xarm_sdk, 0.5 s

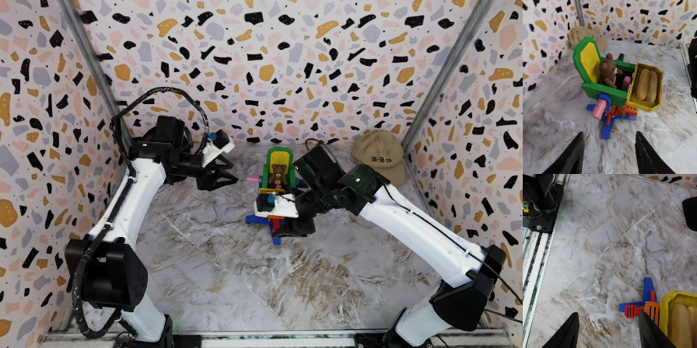R 219 16 268, 5 63 -78, 98 12 16, 53. L 358 129 294, 22 -85 -48, -96 -27 3, 47. Camera -139 70 867, 65 -3 -76, -2 -100 3
right.set_servo_cartesian([218.6, 16.4, 268.1, 168.7, -37.6, 104.0])
right.set_gripper_position(492)
left.set_servo_cartesian([358.0, 128.6, 294.3, 176.4, -61.2, -71.2])
left.set_gripper_position(437)

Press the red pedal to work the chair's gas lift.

right.set_servo_cartesian([226.4, 27.6, 195.6, 145.9, -37.3, 113.4])
right.set_gripper_position(0)
left.set_servo_cartesian([358.2, 128.8, 294.5, 176.3, -61.2, -71.2])
left.set_gripper_position(440)
